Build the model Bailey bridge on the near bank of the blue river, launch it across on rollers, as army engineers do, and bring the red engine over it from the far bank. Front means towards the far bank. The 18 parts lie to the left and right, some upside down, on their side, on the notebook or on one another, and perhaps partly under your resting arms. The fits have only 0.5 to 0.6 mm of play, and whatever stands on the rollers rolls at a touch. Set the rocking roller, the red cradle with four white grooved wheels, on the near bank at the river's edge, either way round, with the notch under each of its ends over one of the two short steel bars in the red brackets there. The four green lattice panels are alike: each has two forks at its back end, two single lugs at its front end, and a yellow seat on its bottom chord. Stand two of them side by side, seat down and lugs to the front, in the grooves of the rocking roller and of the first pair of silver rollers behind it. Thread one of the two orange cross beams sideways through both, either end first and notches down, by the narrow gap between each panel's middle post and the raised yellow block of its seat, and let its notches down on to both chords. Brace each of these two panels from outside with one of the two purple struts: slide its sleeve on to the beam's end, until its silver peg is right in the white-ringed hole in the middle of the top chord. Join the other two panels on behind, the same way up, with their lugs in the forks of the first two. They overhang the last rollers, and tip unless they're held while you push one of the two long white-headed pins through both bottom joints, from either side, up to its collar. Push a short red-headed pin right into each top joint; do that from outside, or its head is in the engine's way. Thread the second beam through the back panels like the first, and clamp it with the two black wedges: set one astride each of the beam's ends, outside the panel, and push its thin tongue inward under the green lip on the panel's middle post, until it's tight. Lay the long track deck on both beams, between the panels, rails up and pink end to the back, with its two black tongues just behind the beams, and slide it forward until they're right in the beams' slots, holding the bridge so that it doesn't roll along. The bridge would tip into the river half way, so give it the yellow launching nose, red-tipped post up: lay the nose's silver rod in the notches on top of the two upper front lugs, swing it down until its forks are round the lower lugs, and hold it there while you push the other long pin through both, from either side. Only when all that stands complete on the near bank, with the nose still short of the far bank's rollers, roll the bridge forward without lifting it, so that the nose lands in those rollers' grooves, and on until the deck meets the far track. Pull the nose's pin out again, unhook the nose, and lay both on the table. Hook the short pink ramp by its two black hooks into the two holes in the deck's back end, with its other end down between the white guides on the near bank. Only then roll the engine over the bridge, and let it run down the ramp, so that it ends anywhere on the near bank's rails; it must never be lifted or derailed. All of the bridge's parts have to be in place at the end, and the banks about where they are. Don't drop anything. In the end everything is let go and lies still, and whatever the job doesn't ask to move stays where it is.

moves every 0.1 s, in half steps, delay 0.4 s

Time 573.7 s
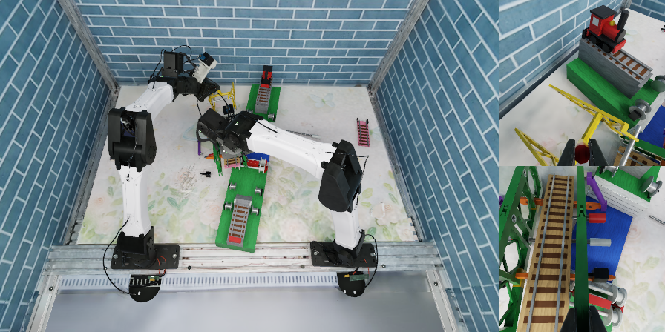C560 R498680370507585553596481518011 L476682436572550548559491420013

L437506473488502511490
L449506478491502508490
L441504478494502508490
L434506473494502508490
